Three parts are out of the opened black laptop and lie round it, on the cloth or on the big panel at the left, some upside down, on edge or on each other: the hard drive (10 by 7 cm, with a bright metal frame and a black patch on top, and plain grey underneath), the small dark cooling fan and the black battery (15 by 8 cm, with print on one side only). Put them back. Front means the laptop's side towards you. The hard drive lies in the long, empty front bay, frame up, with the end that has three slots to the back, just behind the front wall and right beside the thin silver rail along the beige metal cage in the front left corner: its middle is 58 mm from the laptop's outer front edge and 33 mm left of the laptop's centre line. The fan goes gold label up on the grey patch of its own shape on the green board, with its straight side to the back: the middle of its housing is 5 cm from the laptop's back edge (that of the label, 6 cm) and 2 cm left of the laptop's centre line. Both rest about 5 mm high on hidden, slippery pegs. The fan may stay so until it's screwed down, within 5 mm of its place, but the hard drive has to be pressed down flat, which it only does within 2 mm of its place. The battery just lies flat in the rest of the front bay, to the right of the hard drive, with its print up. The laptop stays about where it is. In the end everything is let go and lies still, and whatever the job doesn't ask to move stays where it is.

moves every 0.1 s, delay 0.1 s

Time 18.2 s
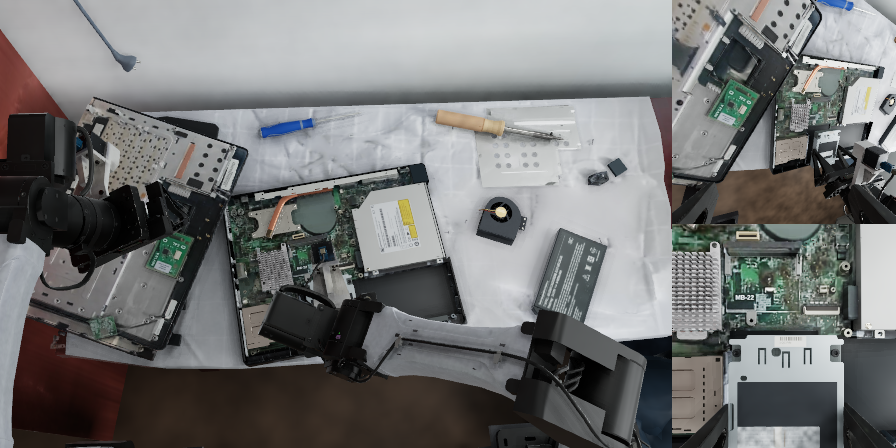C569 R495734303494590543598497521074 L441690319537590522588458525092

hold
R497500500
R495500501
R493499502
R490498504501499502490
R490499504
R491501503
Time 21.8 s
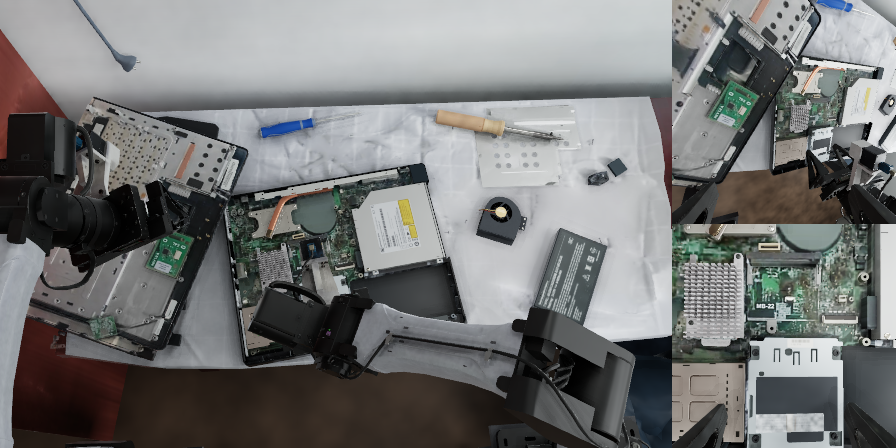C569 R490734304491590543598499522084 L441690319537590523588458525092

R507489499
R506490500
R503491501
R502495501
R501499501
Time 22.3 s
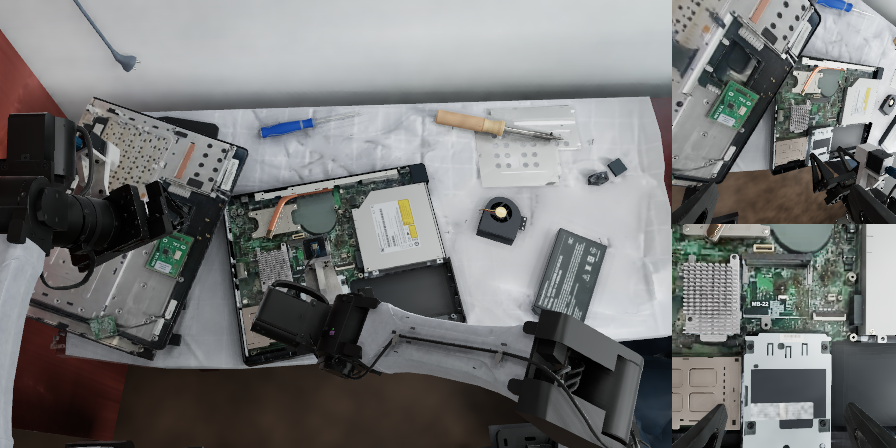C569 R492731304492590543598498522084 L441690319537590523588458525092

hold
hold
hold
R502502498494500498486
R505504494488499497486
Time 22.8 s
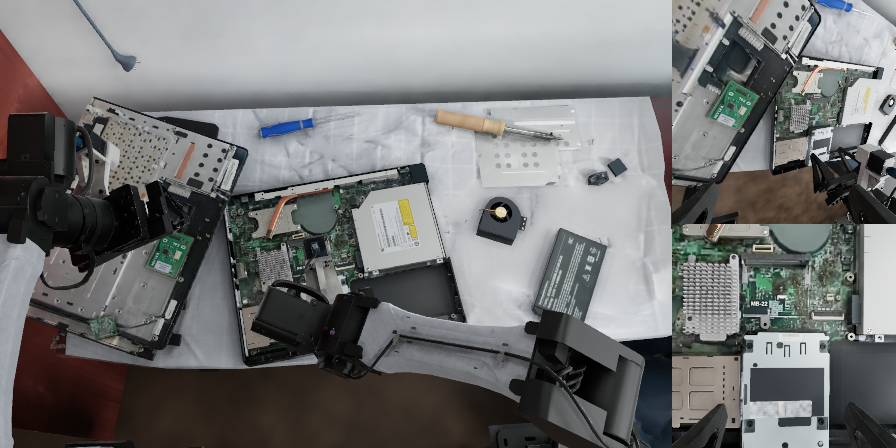C569 R492731304493590543598497522081 L441690319537590523588458525092

R504506491480498496469
R506510491475498494476
R506513491472498493465
R507517488471498492477
R507518488472498492470
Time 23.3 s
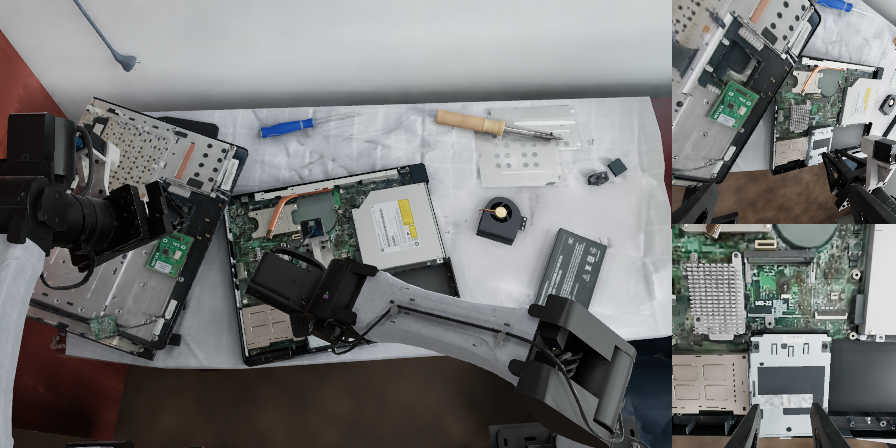C569 R491728305495597523598500522025 L441690319537590523588458525092

R505517490473498493481
R502519493480498495485
R501523495486499497500
R504525492490499497500
R503525492493499498500
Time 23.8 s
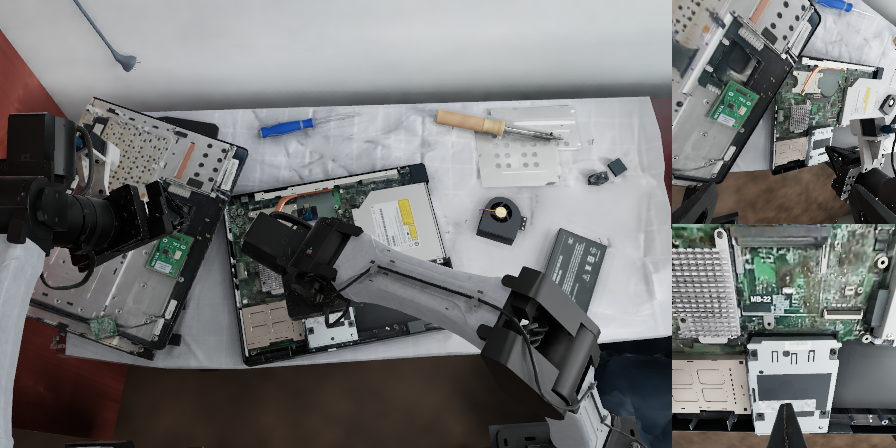C569 R490731306497600506598501522000 L441690319537590523588458525092

R504524493494499498500
R506525493494499497500
R505523493494500497500
R504521494494500497500
R504520494495500497500
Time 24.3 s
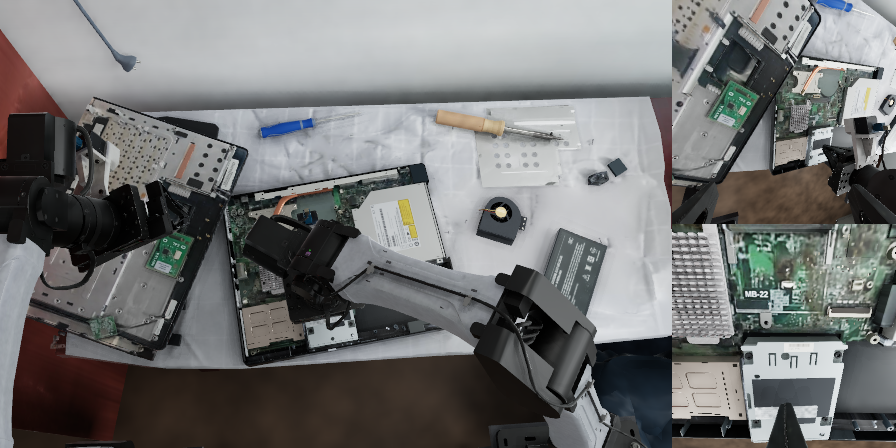C569 R491733305498600505597501522000 L441690319537590523588458525092

R504518494495500498500
R504517494495500498500
R504517494495500498500
R504515495495500498500
R503510497497500498500
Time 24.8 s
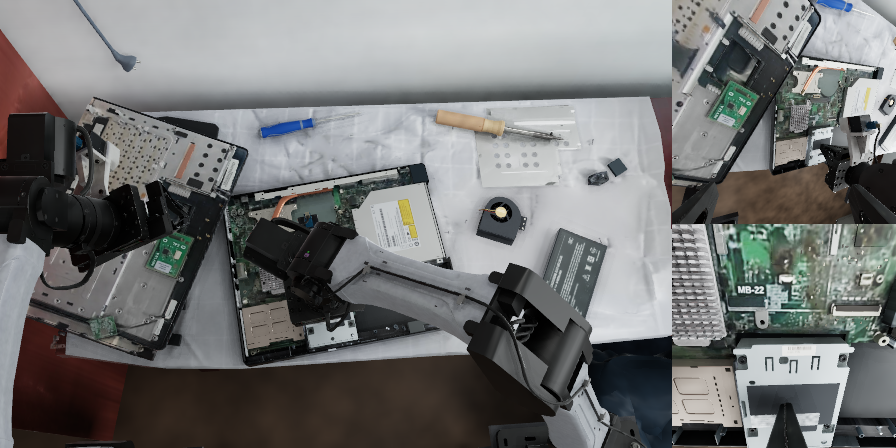C569 R491736304499600503598500522000 L441690319537590523588458525092

R502507498
R502506498
R502504498
R502503498
R502503499
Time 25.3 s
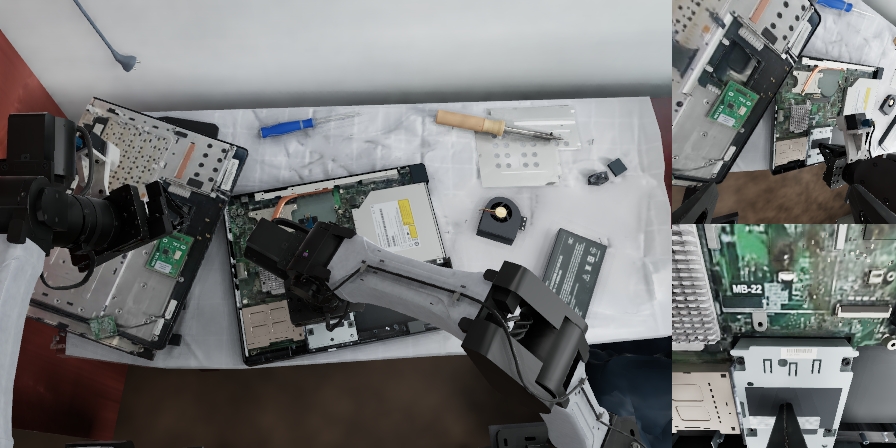C569 R491737304499600502598500522000 L441690319537590523588458525092

R502503499
R502503498
R501503499
R502503499
R502503499
R502503499
R501502499
R501502499
R501502499
R505493496498500498500
R509484494497500496500
R510467496498500497514
R510450499499501499506
R526450508502505504512
R544456515505510507506
R571466516505514506521
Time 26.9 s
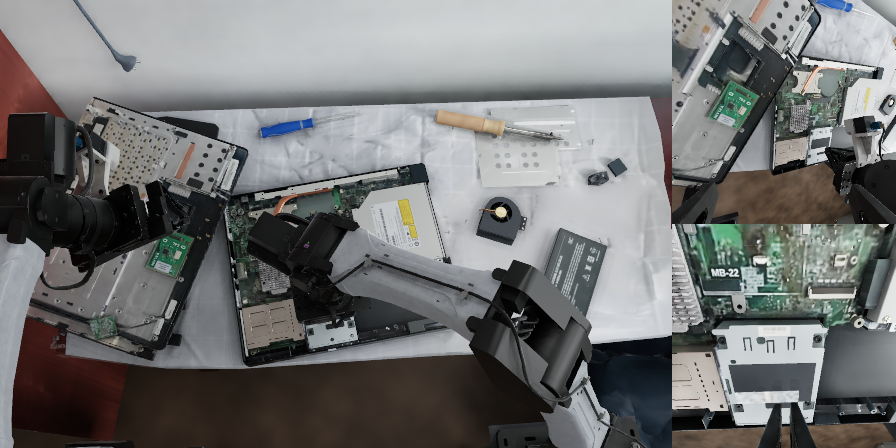C569 R498732303505600498598496520011 L441690319537590523588458525092

R578472519506515507515
R578479519507514507523
R578483519507513506516
R577485519508512506523
R577485520508511505515
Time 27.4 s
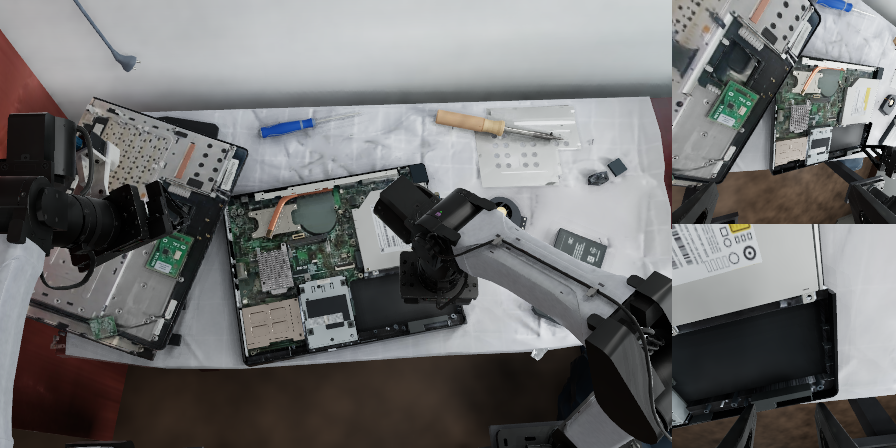C569 R535730309505600495600495496047 L441690319537590523588458525092

R579486521509510505523
R580487522509510504516
R581489521509510503523
R581490520509511501515
R566489518509509501515
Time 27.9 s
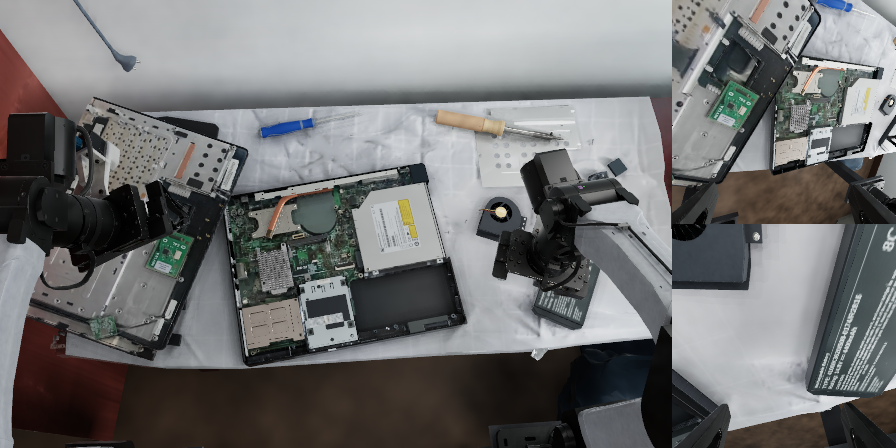C569 R571731315501600495596498471083 L441690319537590523588458525092

R551489515508508500507
R527488513507503499500
R512487514507500499500
R504485515508498499500
R503484515508499498500
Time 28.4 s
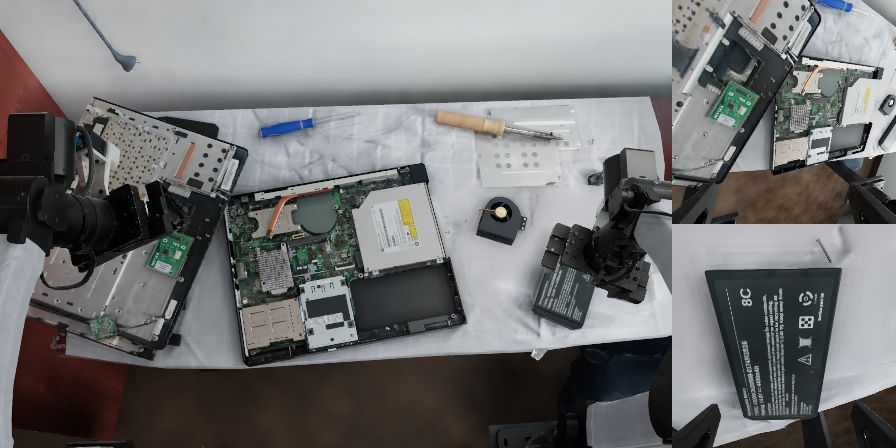C569 R587732316499600495592499461094 L441690319537590523588458525092

R502484515508499498500
R502484515508500498500
R502486512507500499500
R502489507505500499500
R501493503503500499500
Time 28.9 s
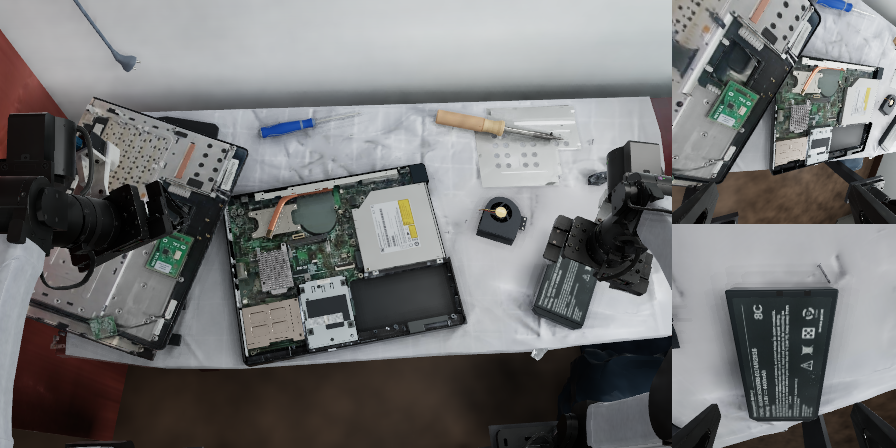C569 R587729319500600499592500461094 L441690319537590523588458525092

R500496502
hold
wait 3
R501510503501500500500
R501519506503500499500
R500530504502499499500
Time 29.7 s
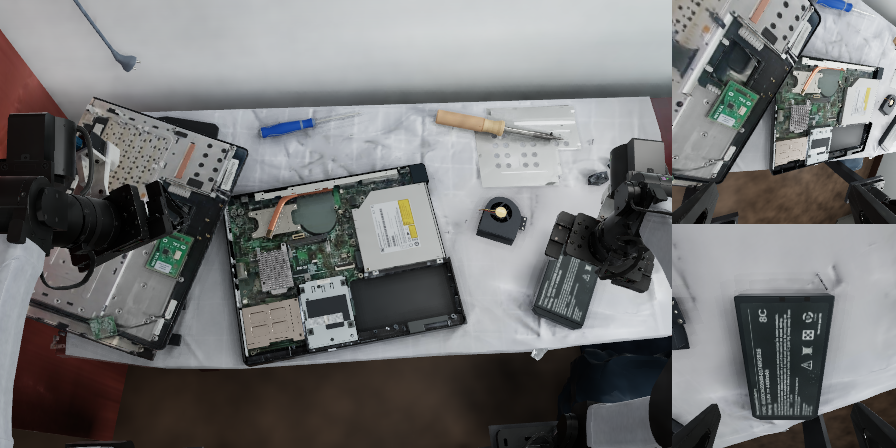C569 R587728321500600503592501461094 L441690319537590523587458525092

R498540499499499500500
R498536495497499500500
R497530494496499500500
R498518496
R498513497
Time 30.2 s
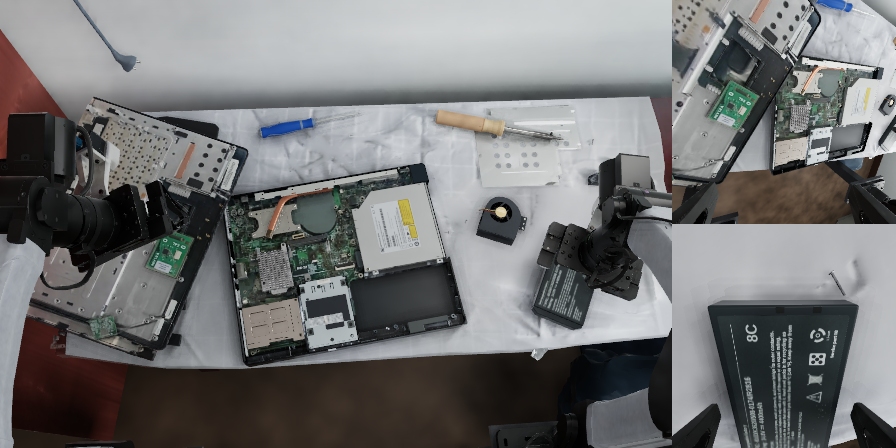C569 R587738320501600502592500461094 L441690319537590523587458525092

R498511496
R498511494497499500500
R498510493496499500500
R497511492496499500500
R498509493497499501500
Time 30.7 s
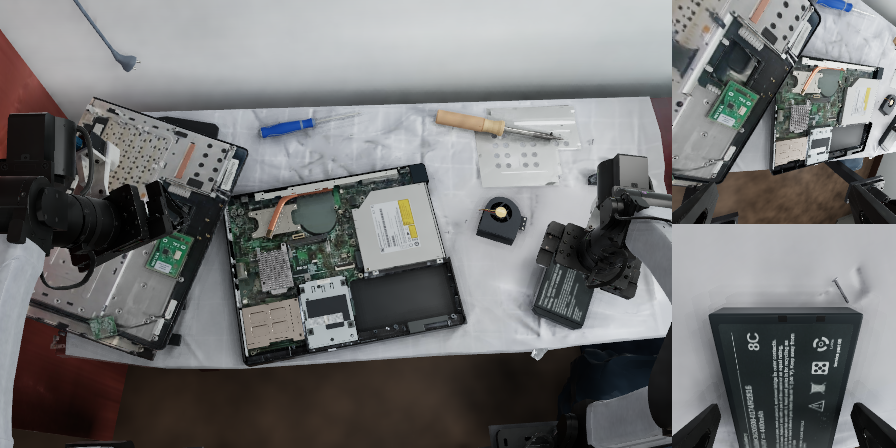C569 R587739320501600502592500462094 L441690319537590523587458525092

R498505496
hold
hold
hold
R500500500500500500460
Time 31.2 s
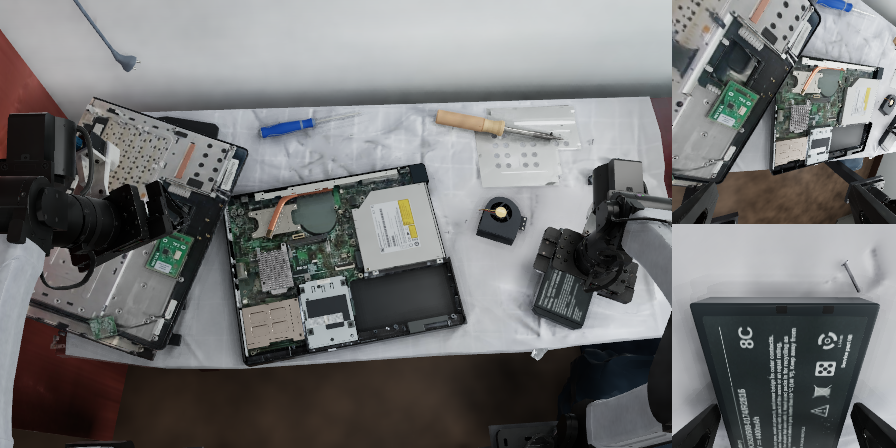C569 R587741319501600500593499462094 L441690319537590523587458525092

R500500500500500500460
R500500500500500500460
R500500500500500500460
R500500500500500500460
hold
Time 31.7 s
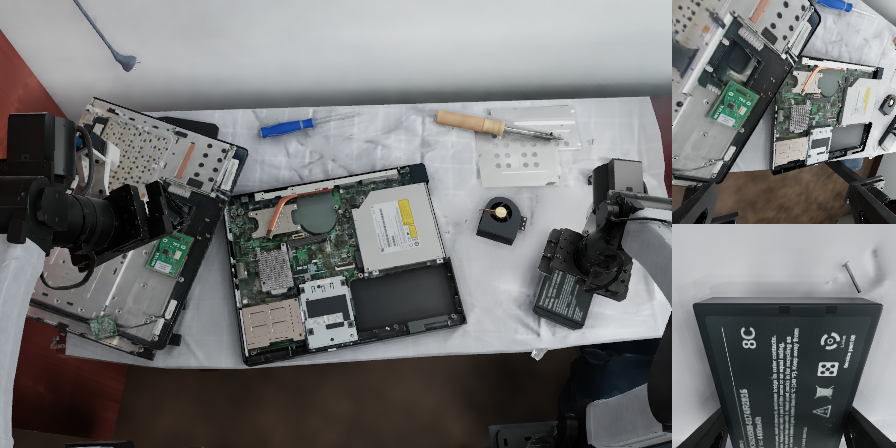C569 R587741319501600500593499462078 L441690319537590523587458525092

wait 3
R499493496498500501490
R499486492496499501490
R494474493497493501490
R490462493497488501490
R477458498500475501490
R467457502504464501490
R459462500504456501490
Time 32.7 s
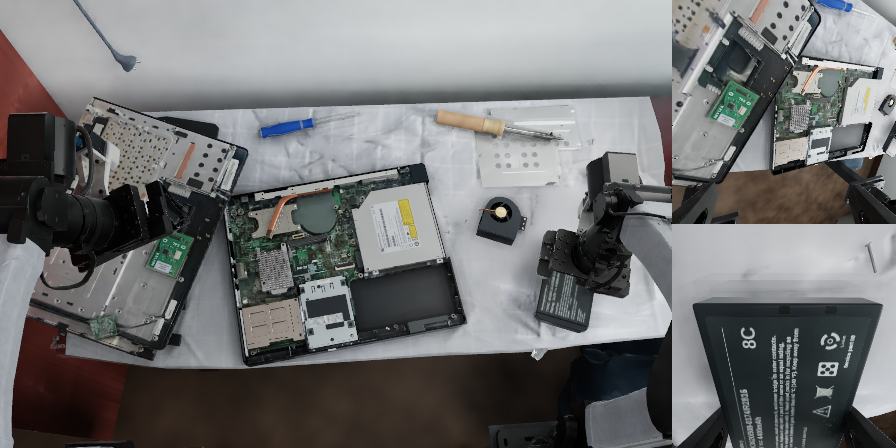C569 R581733317500600497598499482078 L441690319537590523587458525092

R457467497503454501490
R458471497502454501490
R458473498503454501490
R458475500504454502490
R457477500504453502490
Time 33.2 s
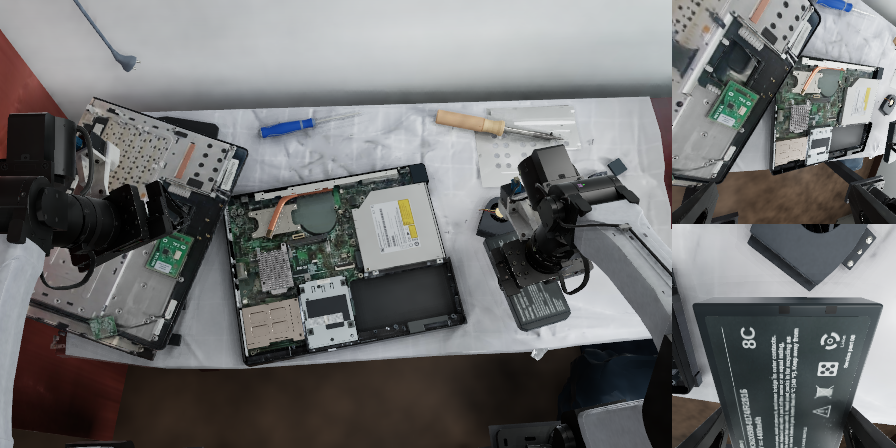C569 R564727313501600497593500537078 L441690319537590523587458525092

R456479500504453502490
R456482500503453502490
R456487500502453501490
R456492500502453501490
R455495500502452501490
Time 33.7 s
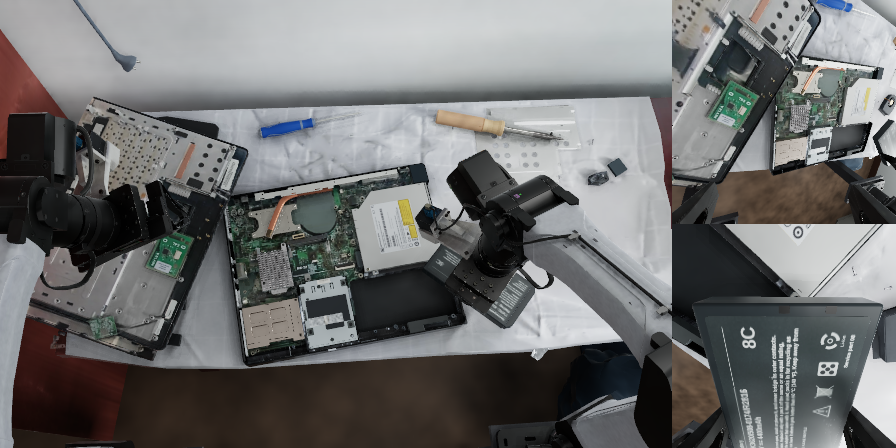C569 R545725309501600499549501587078 L441690319537590523587458525092

R454496501502452502490
R452498505504453503490
R451500506504454504490
R457506506504463504490
R464511507504471504490
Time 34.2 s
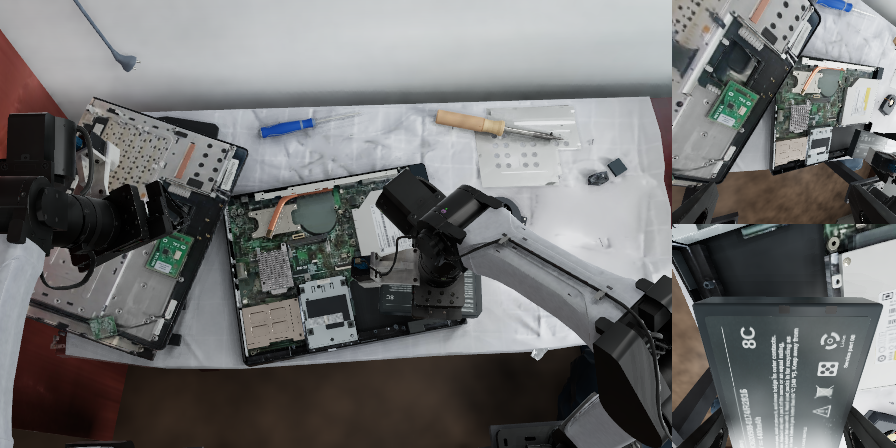C569 R530729306501600498492502600078 L441690319537590523587458525092

R479511505503484503490
R489509504502492503490
R495502503502497502490
R498499502
R498496502
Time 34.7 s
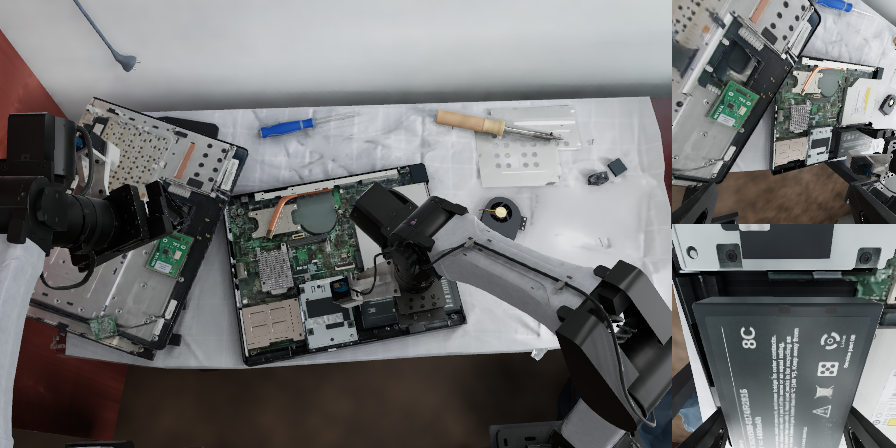C569 R526734307501600499479502598078 L441690319537590523587458525092

R498495501
R498495501
R498495501
R498495501
R498495501
R498495501
R498495501
R498495501
R499496501
R499496501
R499496501
R499496501
R499497501
R500498500
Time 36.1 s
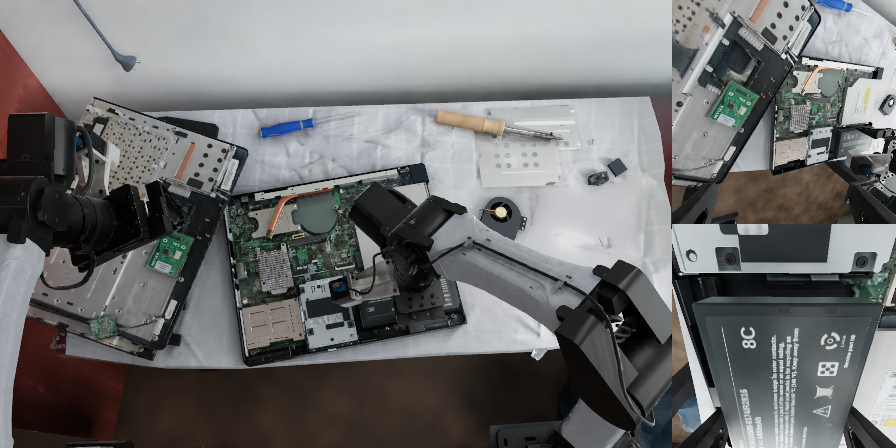C569 R525734307500600499479501598078 L441690319537590523587458525092

hold
hold
hold
hold
hold
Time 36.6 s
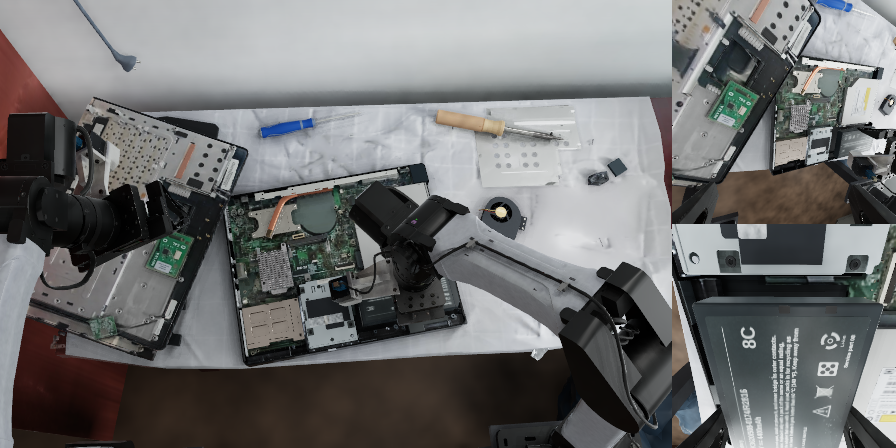C569 R525733307500600500479500598078 L441690319537590523587458525092

R500501499
R500500498
R499500497500500501490
R498500497
R498505498501500502490
R498511499
R498517499
R498520499
R499520499499500501490
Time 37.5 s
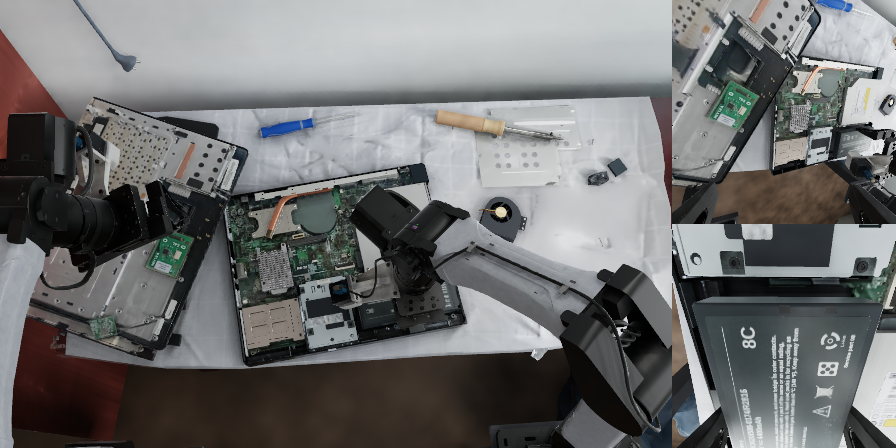C569 R525735307499600501478499598078 L441690319537590523587458525092

R500519498
R500516498
R500514498
R500512498
R500512498
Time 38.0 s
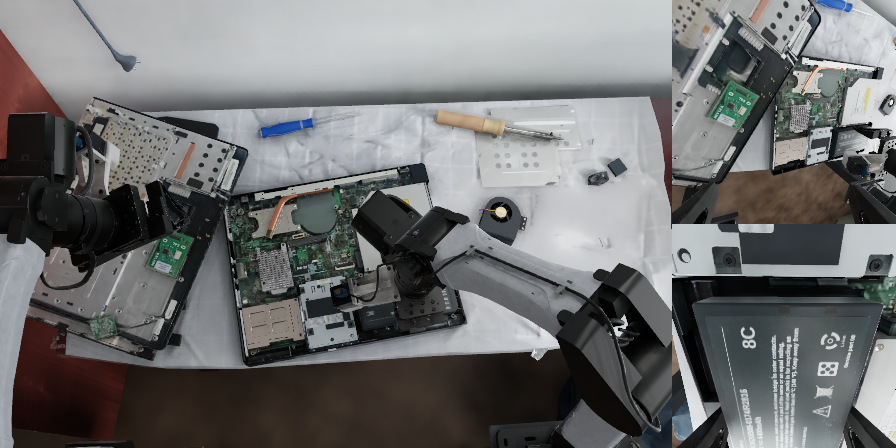C569 R525737306498600502478498597078 L441690319537590523587458525092

R500512498497500499490
R501511497497500498490
R501508497
R500503498
hold
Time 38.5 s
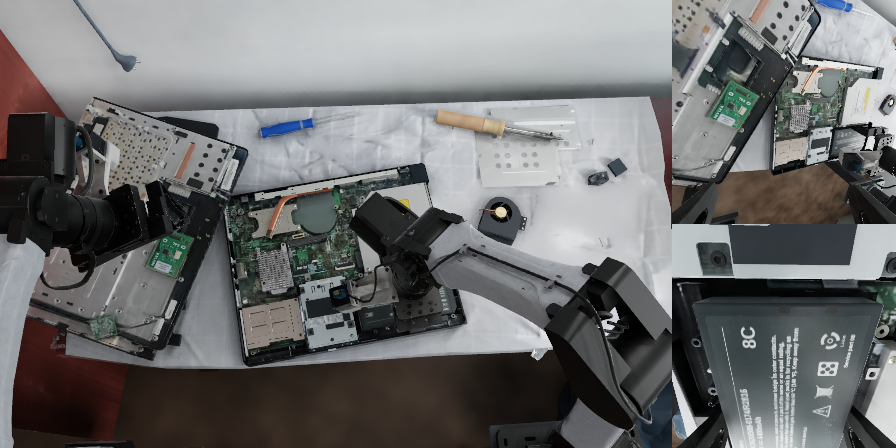C569 R525739306499600500478499597078 L441690319537590523587458525092

hold
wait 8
R500501499499500500514
R500501499499500500510
R500500498499500500510
R502499500
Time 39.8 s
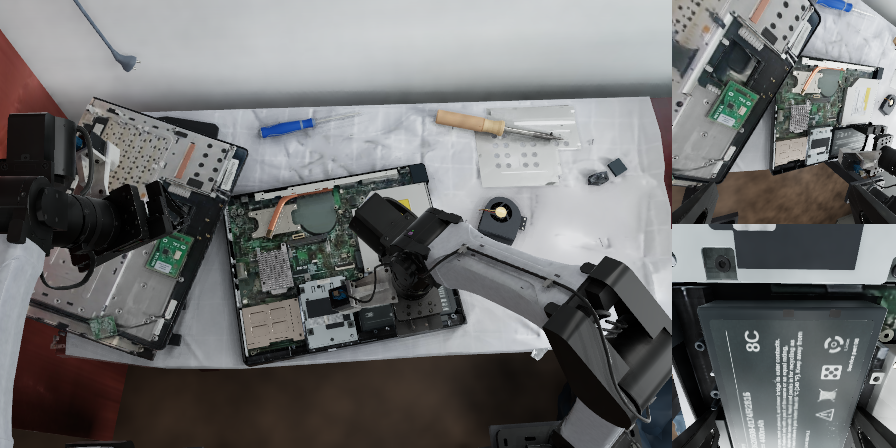C569 R525740306498600499478501597088 L441690319537590523587458525092

R504494499500500498500
R506490498
R506480498500501497500
R505470498
R505460500501504498500
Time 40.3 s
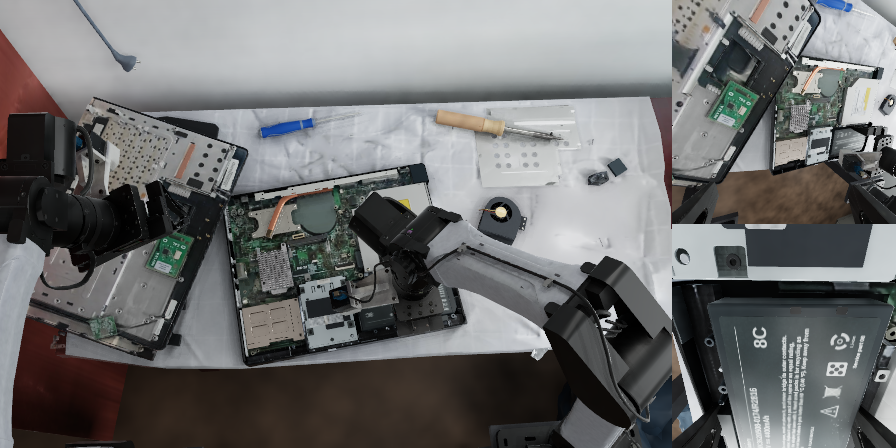C569 R525738305500600497478503597088 L441690319537590523587458525092

R505455502502507499500
R512463509503519500500
R519474515503531500500
R529486519503542499500
R533491524503549499500
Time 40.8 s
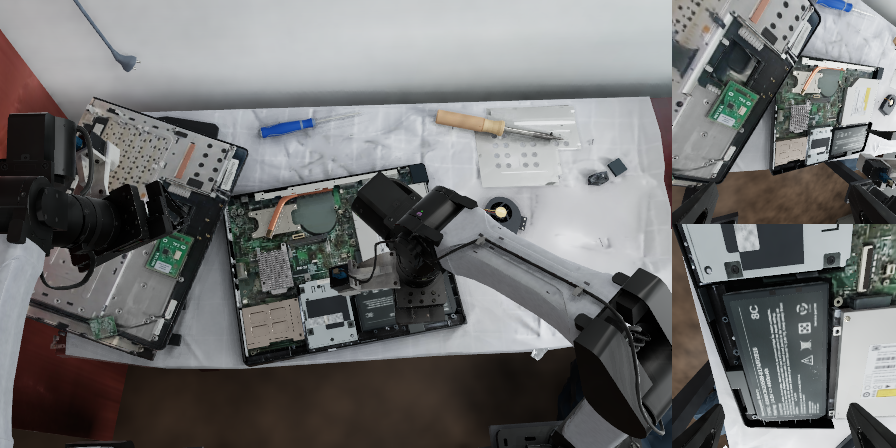C569 R527728308499600497500503600088 L441690319537590523587458525092

R533493526504551499500
R534494525504551499500
R534495525504552498500
R535496525504552498500
R534496525505552498500
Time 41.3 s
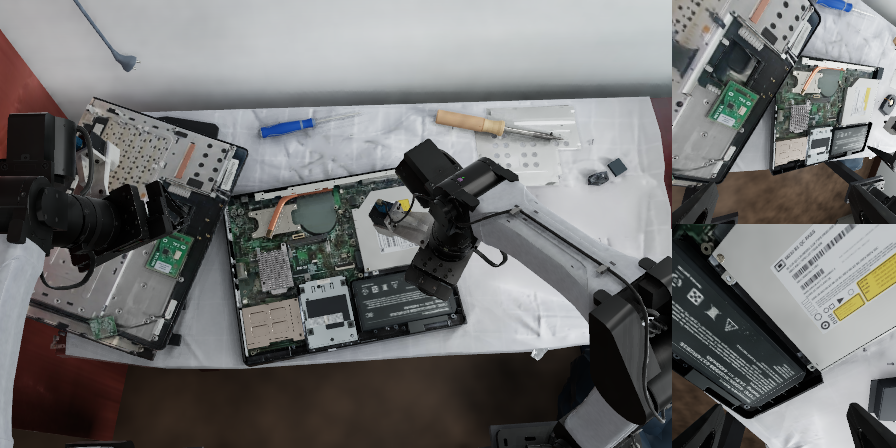C569 R536728317499600498553502585088 L441690319537590523587458525092

R535497526505552497500
R534498527505552497500
R535499529505552496500
R535501530504552496496
R536502530504552496500
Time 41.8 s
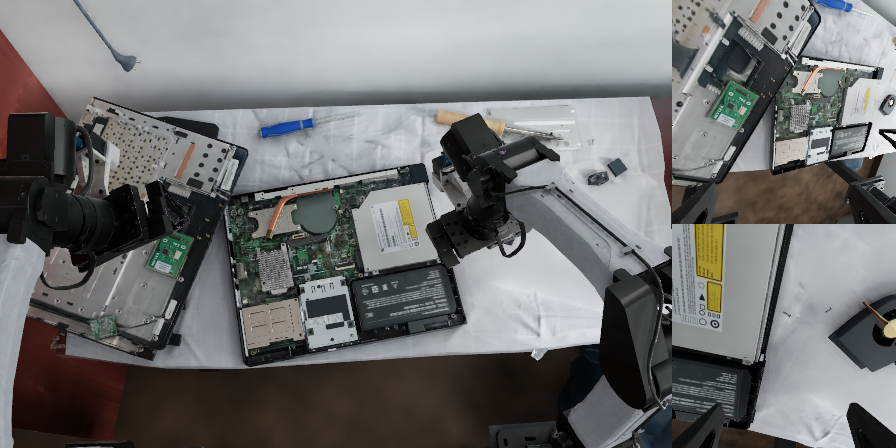C569 R546728327499600499592501538087 L441690319537590523587458525092

R536501529504551496500
R536500528504550495500
R531500524504539495500
R527500520503529495500
R519499512503518495500
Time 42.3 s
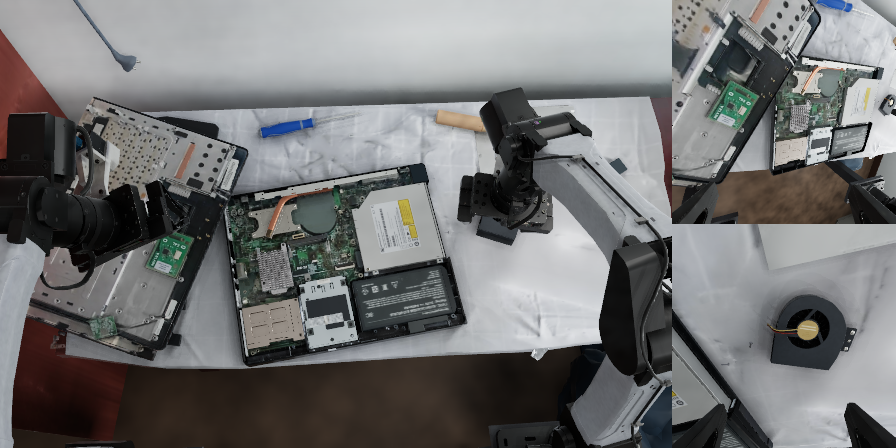C569 R557729337500600499599500483085 L441690319537590523587458525092

R514498509503511495500
R512498506503506495500
R511498506503504496500
R511498506502503496500
R511498506502503496500
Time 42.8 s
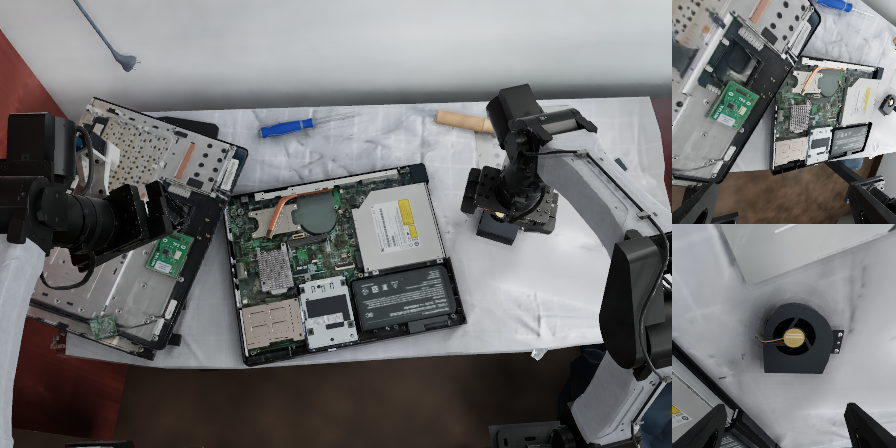C569 R558729339500600499596499473085 L441690319537590523587458525092

R510498506502503496500
R508498504502502497500
R504499502
R502500501
hold
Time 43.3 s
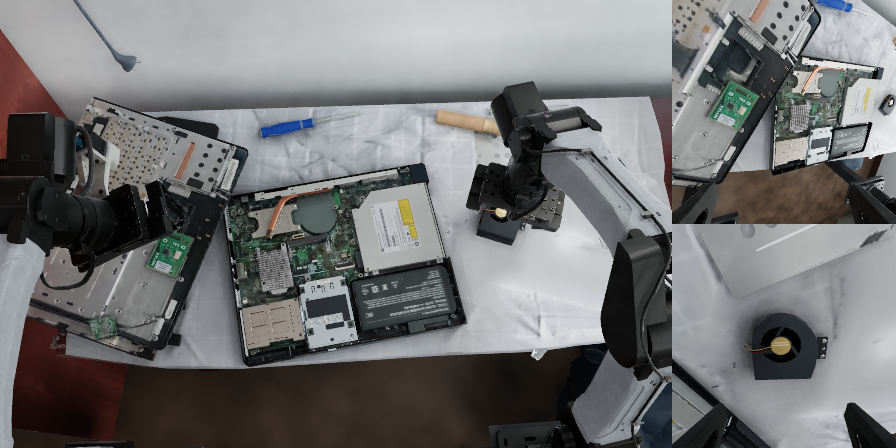C569 R561729340504600501596496471085 L441690319537590523587458525092

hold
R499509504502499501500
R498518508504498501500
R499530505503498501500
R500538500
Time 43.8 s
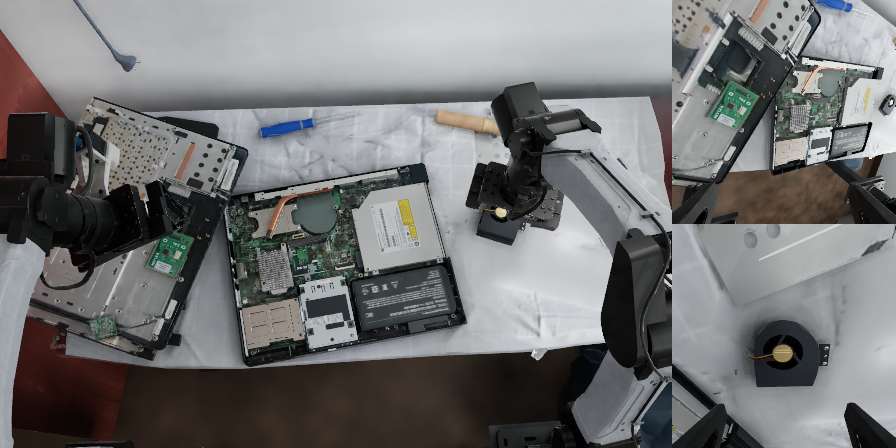C569 R561732342504600504595498470085 L441690319537590523587458525092

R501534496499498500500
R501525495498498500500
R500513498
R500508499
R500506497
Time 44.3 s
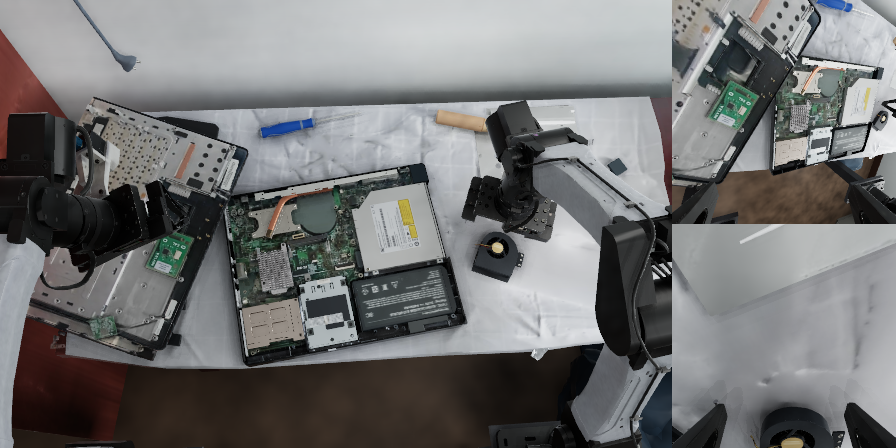C569 R561740341504600503595497470085 L441690319537590523587458525092

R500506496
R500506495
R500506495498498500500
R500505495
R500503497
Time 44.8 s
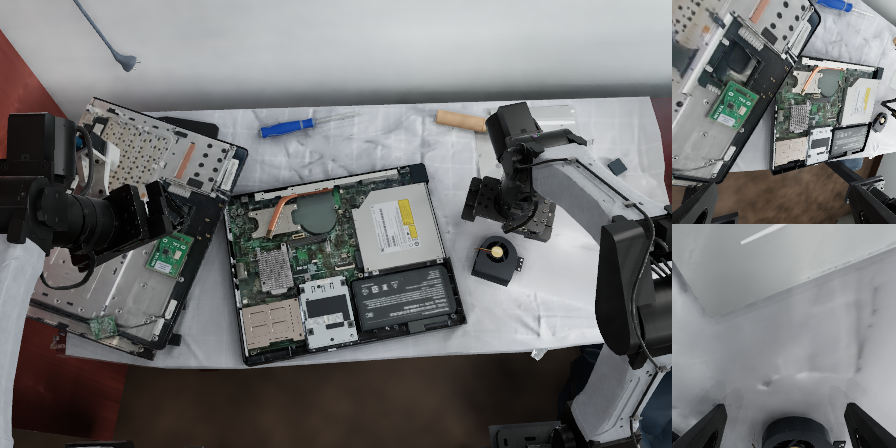C569 R562741341504600502596497471085 L441690319537590523587458525092

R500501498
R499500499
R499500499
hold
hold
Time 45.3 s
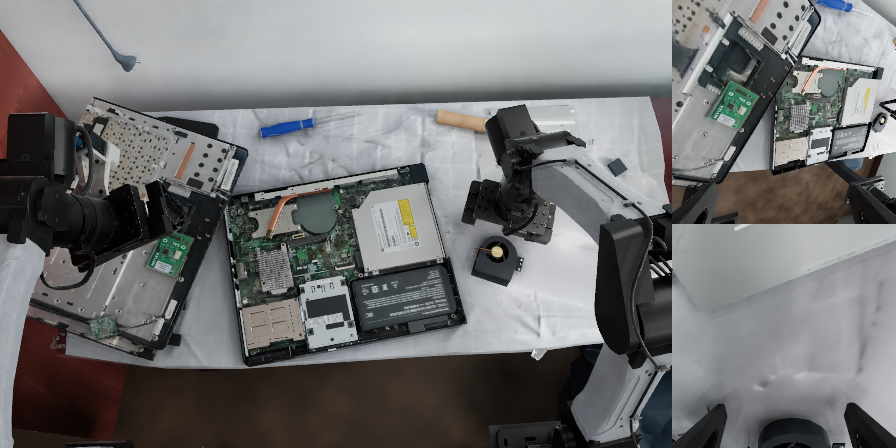C569 R562741340504600501596497472085 L441690319537590523587458525092

R500494498499501500500
R500487496
R497479488499502500500
R495471480500503500500
R491467469501504500500
R487467458502505500500
R487475459501503500500
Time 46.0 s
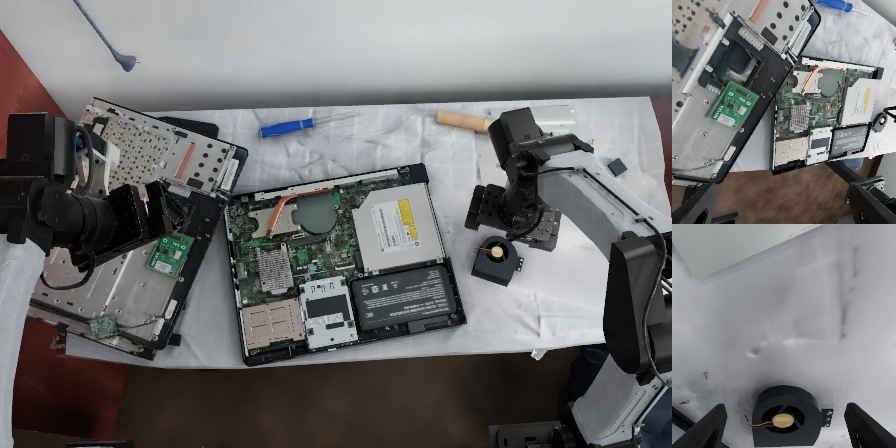C569 R561736334504600501595496470085 L441690319537590523587458525092

R489481465
R494488480
R497492489
R498493495
R498493496
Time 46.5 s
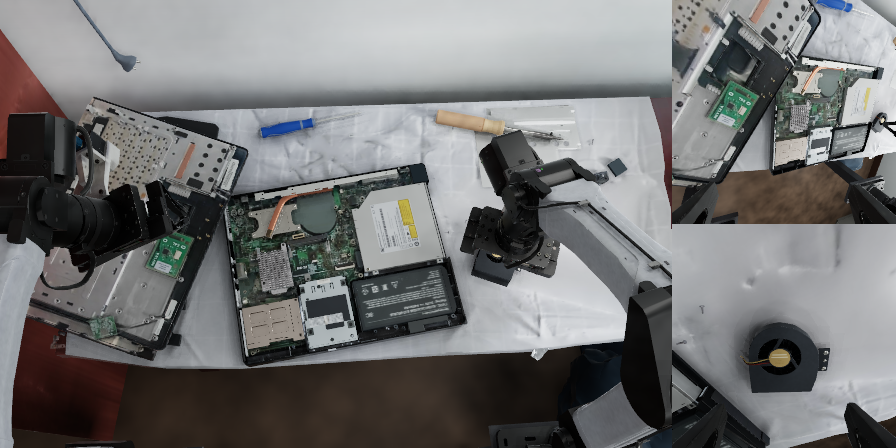C569 R559732324504600501595496469085 L441690319537590523587458525092

R498493496
R498493496
R498494497
R499496498
R500498499
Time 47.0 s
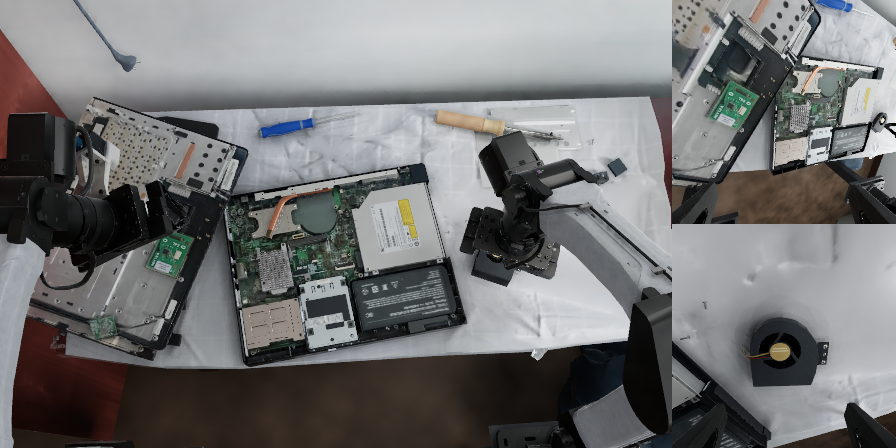C569 R558730324504600501595496468085 L441690319537590523587458525092

hold
hold
R499509504502498501500
R497518508504498502500
R498527507504497502500
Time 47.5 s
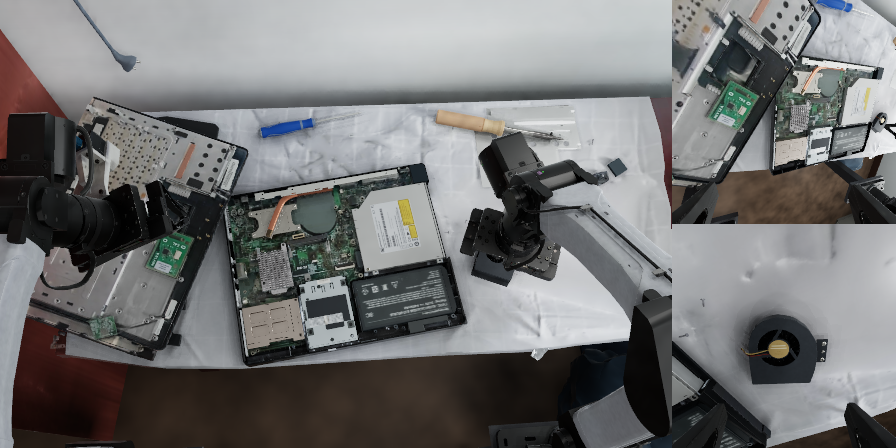C569 R558731323504600501595496468085 L441690319537590523587458525092

R497531508504497501500
R498527507502498501500
R499523505500498500500
R499514505
R499509505
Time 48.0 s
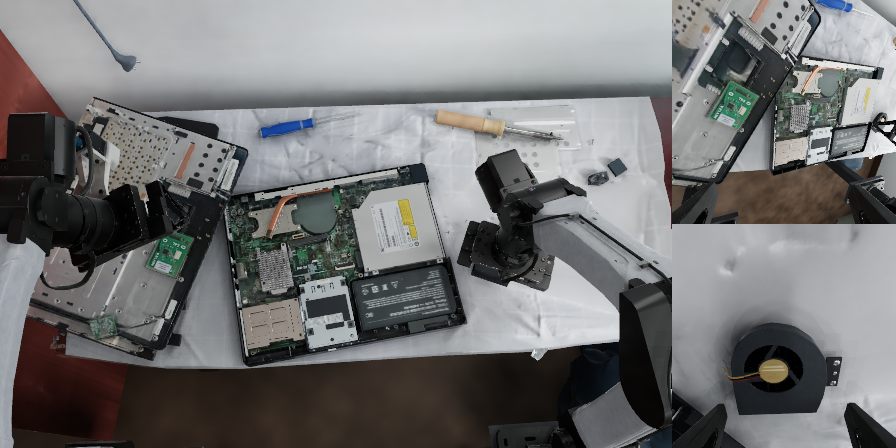C569 R558739322504600502595497468085 L441690319537590523587458525092

R499507504
R499507503
R500507503
R500507503
R500506502
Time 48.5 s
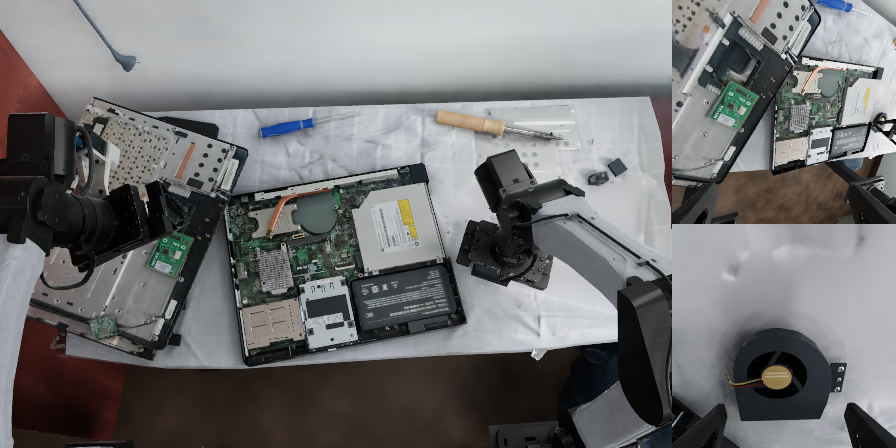C569 R558740323504600502595497468085 L441690319537590523587458525092

R500504501
hold
hold
hold
R500500500500500500460
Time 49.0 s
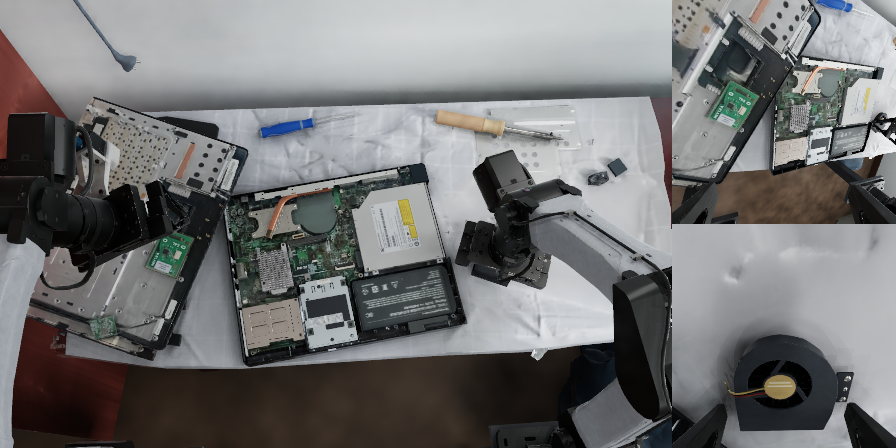C569 R558741323504600502595497470085 L441690319537590523587458525092

R500500500500500500460
R500500500500500500460
R500500500500500500460
R500500499499500500460
R500500499499500500460
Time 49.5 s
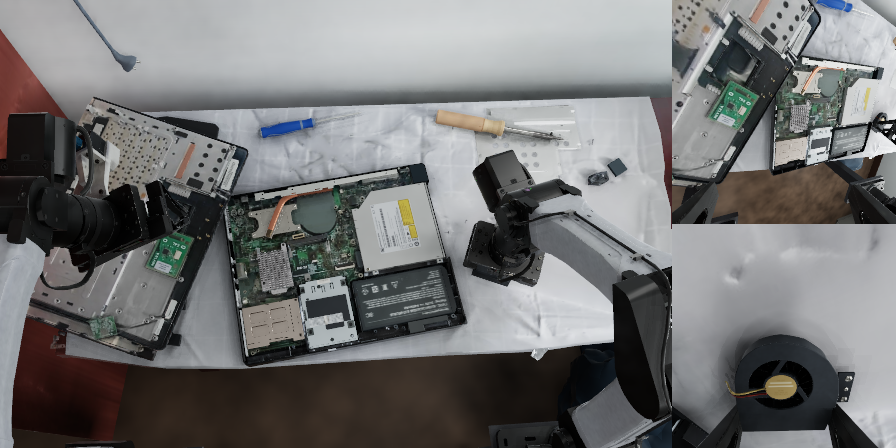C569 R558741323504600502595497470060 L441690319537590523587458525092

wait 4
R501493497498500500490
R502486493497499499490
R500474495497491500490
R496463499498484500490
R488461507500471501490
R482463510501460502490
